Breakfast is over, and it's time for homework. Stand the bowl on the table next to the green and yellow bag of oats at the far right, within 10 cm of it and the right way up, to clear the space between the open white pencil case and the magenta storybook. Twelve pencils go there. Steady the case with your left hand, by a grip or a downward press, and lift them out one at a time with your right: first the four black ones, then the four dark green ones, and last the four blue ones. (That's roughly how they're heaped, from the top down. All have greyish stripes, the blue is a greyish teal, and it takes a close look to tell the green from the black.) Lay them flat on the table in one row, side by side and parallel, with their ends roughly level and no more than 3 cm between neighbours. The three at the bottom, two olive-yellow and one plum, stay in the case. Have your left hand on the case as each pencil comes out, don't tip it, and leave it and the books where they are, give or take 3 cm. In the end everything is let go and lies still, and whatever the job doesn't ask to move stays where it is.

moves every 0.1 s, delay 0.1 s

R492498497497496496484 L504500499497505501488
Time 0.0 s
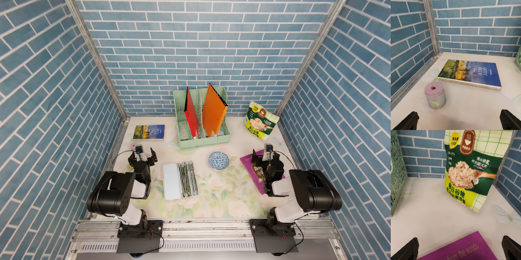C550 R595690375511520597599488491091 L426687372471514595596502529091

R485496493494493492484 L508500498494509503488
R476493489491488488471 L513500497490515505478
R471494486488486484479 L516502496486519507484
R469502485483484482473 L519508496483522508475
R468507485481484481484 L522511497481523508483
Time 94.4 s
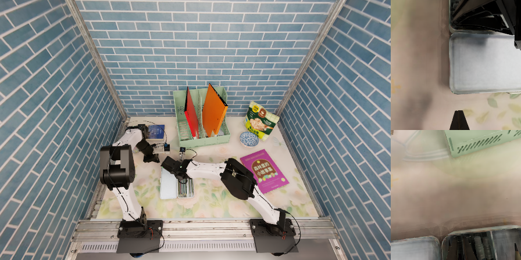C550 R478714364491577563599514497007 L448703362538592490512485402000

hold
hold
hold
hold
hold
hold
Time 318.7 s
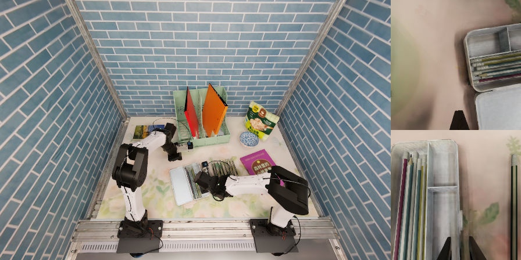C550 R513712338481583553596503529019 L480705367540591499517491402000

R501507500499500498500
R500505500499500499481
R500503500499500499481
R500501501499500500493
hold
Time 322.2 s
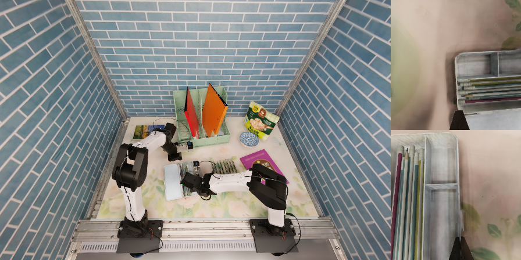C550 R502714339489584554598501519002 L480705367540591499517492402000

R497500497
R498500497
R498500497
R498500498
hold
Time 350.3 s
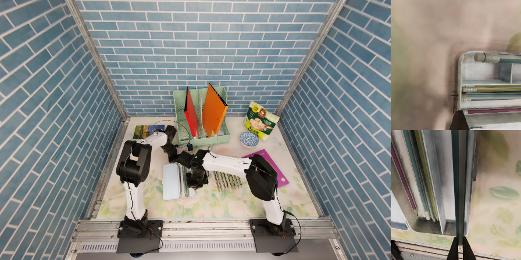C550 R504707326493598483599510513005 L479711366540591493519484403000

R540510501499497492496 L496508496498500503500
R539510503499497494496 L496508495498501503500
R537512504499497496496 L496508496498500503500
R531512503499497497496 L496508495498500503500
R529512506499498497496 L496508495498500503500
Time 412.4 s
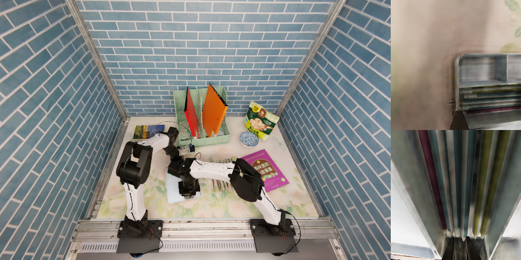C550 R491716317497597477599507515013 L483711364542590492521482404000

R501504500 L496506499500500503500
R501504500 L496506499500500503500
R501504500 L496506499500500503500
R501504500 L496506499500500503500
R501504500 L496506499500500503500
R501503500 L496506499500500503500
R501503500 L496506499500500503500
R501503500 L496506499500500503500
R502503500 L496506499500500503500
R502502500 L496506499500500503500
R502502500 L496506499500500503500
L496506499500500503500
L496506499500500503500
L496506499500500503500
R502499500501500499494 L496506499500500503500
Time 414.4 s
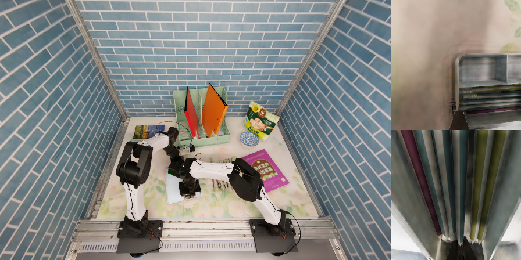C550 R492717317498597477599506515006 L483711364542590492521482404000

R501499499500500499495 L495506499500500504500
R501499499 L496506499500500503500
L496506499500500503500
L496506499500500503500
L496506499500500503500
L496506499500500503500
L496506499500500503500
L496506499500500503500
L496506499500500503500
L495506499500500504500
L496506499500500503500
L496506499500500503500
L496506499500500503500
R501497500 L496506499500500503500
R501496500 L496506499500500503500
R501493500501500501495 L496506499500500503500
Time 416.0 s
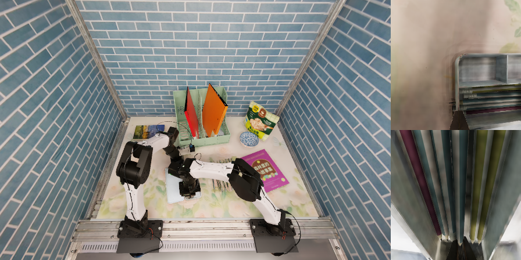C550 R492716317498597477599505515006 L483711364542590492521482404000

R501490500 L496506499500500504500
R503486500 L496506499500500503500
R504482500 L496506499500500503500
R505477500 L495506499500500503500
R506473499502500501495 L496506499500500504500
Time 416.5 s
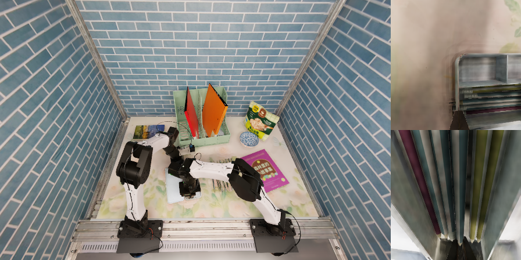C550 R493716317499597477599504515005 L483711364542590492521482404000

R506471499503501502495 L496506499500500504500
R505469500503501503495 L496506499500500503500
R503474501503501503495 L495506499500500503500
R500480501502500504495 L496506499500500503500
R498484501502500504495 L496506499500500503500
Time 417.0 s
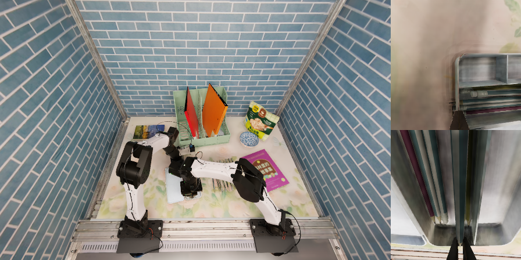C550 R495712316502597478599502515005 L483711364542590492521482404000

R496485501502500505495 L496506499500500504500
R495485502502500506495 L495506499500500504500
R495485502502500506495 L496506499500500503500
R495486502502500505495 L496506499500500503500
R496491501501500504495 L495506499500500503500
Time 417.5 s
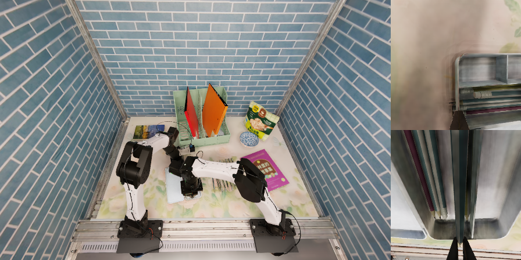C550 R495708317498598479599505515005 L483711364542590492521482404000

R497498500 L496506499500500504500
R498502500 L496506499500500504500
R499503500 L495506499500500503500
R499502499 L495506499500500503500
L496506499500500503500
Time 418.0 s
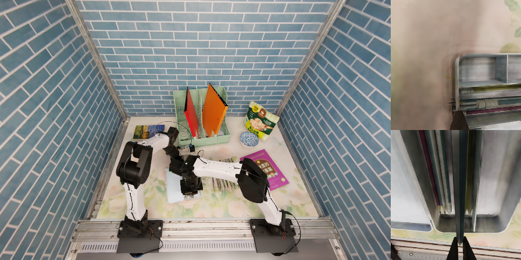C550 R494708317497598480599506515005 L483711364542590492521482404000

L496506499500500504500
L496506499500500503500
R509499503 L495506499500500503500
R518497507 L496506499500500503500
R528495510500499499495 L496506499500500504500
R531491514501498499495 L496506499500500503500
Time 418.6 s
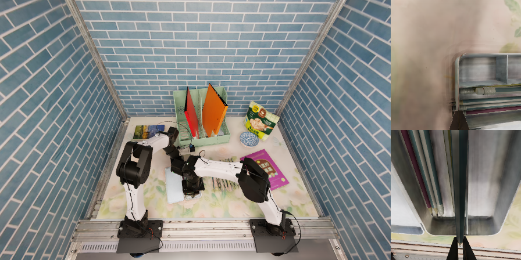C550 R500708318499598479599504513005 L483711364542590492521482404000

R534493514501497499495 L495506499500500503500
R539498514501496498495 L496506499500500503500
R531501510501496498495 L496506499500500504500
R528506511501496499495 L496506499500500503500
R524509510502496500495 L495506499500500503500
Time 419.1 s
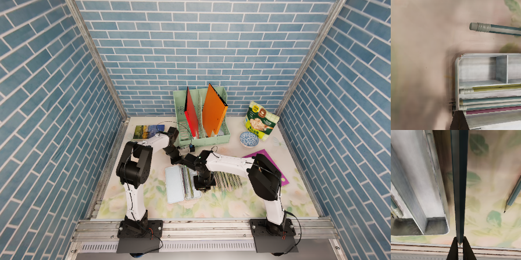C550 R512708322501597478599502513005 L483711364542590492521482404000

R521509508501496500495 L495506499500500504500
R518509510502497500495 L496506499500500504500
R513508510502497501495 L496506499500500503500
R513508508502497501495 L496506499500500503500
R511506507502497500495 L495506499500500503500
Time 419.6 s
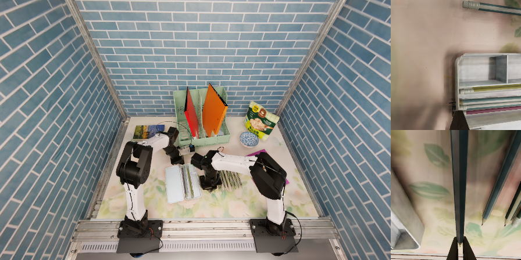C550 R521713324503597477599501514005 L483711364542590492521482404000

R507505507502498501495 L496506499500500503500
R505505506502498501495 L496506499500500504500
R505506505 L495506499500500504500
R504506504 L495506499500500503500
R502507504 L496506499500500503500
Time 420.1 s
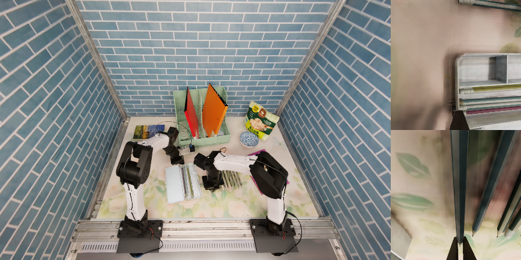C550 R522716325502597477599501515005 L483711364542590492521482404000

R502507504 L496506499500500504500
R502505504 L495506499500500504500
R502503503 L496506499500500503500
R502502503 L496506499500500503500
R503502502 L496506499500500503500
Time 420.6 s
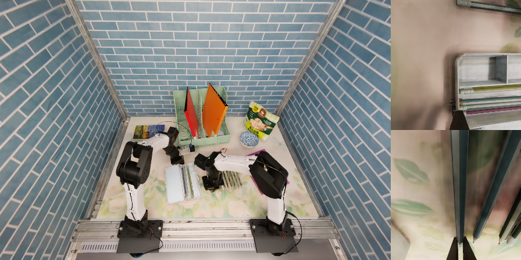C550 R522717325501598478599502515005 L483711364542590492521482404000

R503502502 L496506499500500503500
R503502502 L495506499500500504500
R502502501 L496506499500500504500
R502502500 L495506499500500503500
R501502500 L496506499500500503500
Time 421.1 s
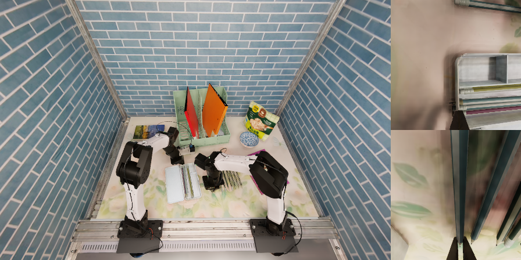C550 R523717326502598479599502516005 L483711364542590492521482404000

R501502499 L496506499500500504500
L496506499500500504500
L495506499500500503500
L496506499500500503500
L496506499500500504500
L495506499500500504500
L495506499500500503500
R501502499 L496506499500500503500
R502503499 L496506499500500504500
R503502499 L496506499500500504500
R503502500 L496506499500500503500
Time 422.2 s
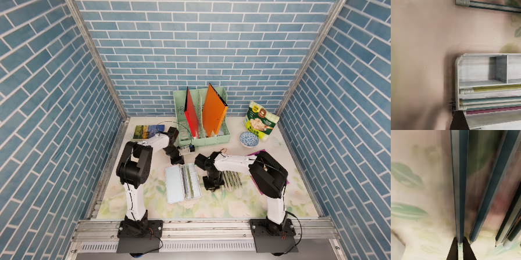C550 R523717325502598478599501516005 L483711364542590492521482404000

R504502501 L495506499500500503500
R506502501 L496506499500500503500
R507502501 L496506499500500504500
R509501502 L496506499500500504500
R510501502 L495506499500500503500
R511501502 L495506499500500503500
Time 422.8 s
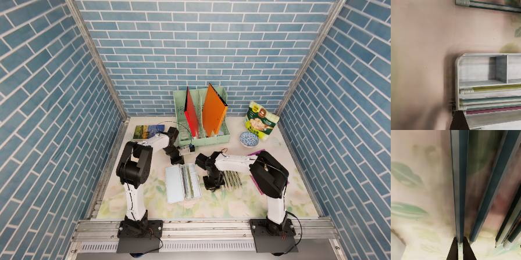C550 R524717326500597477599504516005 L483711364542590492521482404000

R512501502 L496506499500500503500
R512501502501500497495 L496506499500500504500
R511501502502500497495 L496506499500500504500
R510501501502500497495 L495506499500500503500
R509501501502500497495 L495506499500500503500
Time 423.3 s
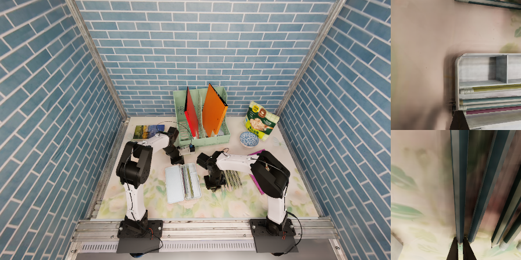C550 R524717326500597477599504516005 L483711364542590492521482404000

R509501501501500497495 L496506499500500504500
R509501501501500497495 L496506499500500504500
R508501501501499497495 L495506499500500504500
R507501501501499497495 L495506499500500503500
R505501500 L495506499500500503500
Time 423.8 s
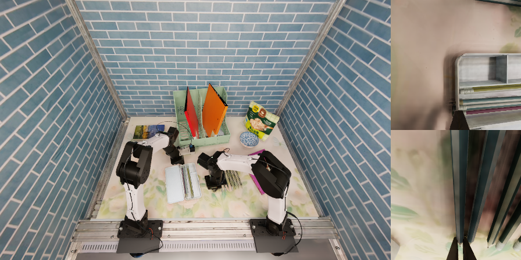C550 R525717326500598478599503516005 L483711364542590492521482404000

R505501500 L496506499500500504500
R505501500 L496506499500500504500
R504501500 L495506499500500504500
R504501500 L496506499500500503500
R504501500 L496506499500500503500
R503501500 L495506499500500504500
R503501500 L495506499500500504500
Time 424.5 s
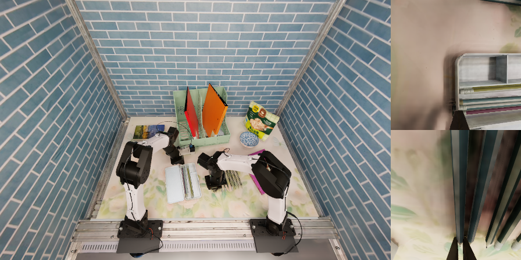C550 R526717326501598479599503516005 L483711364542590492521482404000

R503501500 L496506499500500503500
R503501500 L496506499500500503500
R502501500 L496506499500500503500
R502501500 L495506499500500504500
R502501500 L495506499500500504500
R502501500 L496506499500500503500
L496506499500500503500
L495506499500500504500
R501501500500500499514 L496506499500500504500
R501501500500500499505 L496506499500500503500
L496506499500500503500
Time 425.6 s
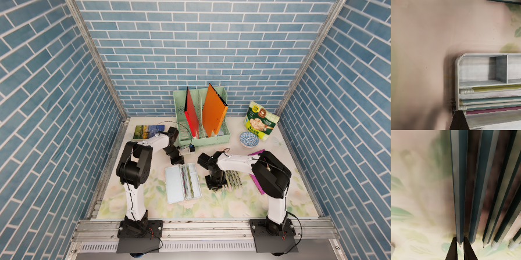C550 R527717327503598480599500517012 L483711364542590492521482404000

R499501498 L495506499500500504500
R497501498 L496506499500500504500
R497501498 L496506499500500503500
R497500498 L495506499500500503500
R497499498 L495506499500500504500
R497498498 L496506499500500504500
R497495498499501502500 L496506499500500504500
R497492498500501503500 L495506499500500503500
R497486499501501504500 L495506499500500503500
R496481500502501505500 L496506499500500504500
R493474501504501507500 L496506499500500504500
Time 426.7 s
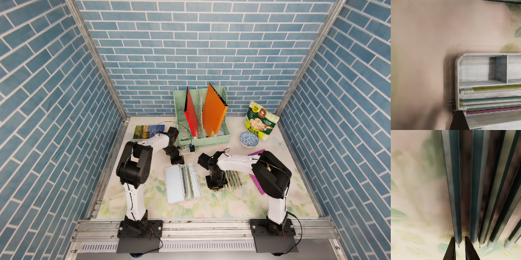C550 R529717326505598480599499517010 L483711364542590492521482404000

R488468504506501511500 L495506499500500504500
R484463507507501513500 L495506499500500503500
R484462507508500514500 L495506499500500503500
R484465506507500513500 L496506499500500504500
R484467506507500513500 L496506499500500504500
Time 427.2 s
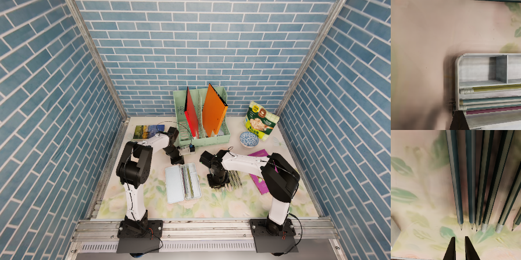C550 R527709327498599486598505517010 L483711364542590492521482404000

R486473505505500511500 L495506499500500503500
R487479504504500509500 L495506499500500503500
R488483503503500508500 L496506499500500504500
R488483503503500508500 L495506499500500504500
R487483503503500508500 L495506499500500504500
R487483503503500508500 L496506499500500503500
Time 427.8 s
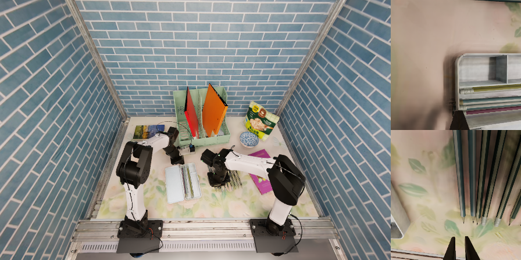C550 R527707328496599488598506517010 L483711364542590492521482404000

R488485503502500508500 L495506499500500503500
R489489502501500506500 L495506499500500504500
R491493502501500504500 L495506499500500504500
R493496502501500503500 L496506499500500503500
R495498502 L496506499500500503500
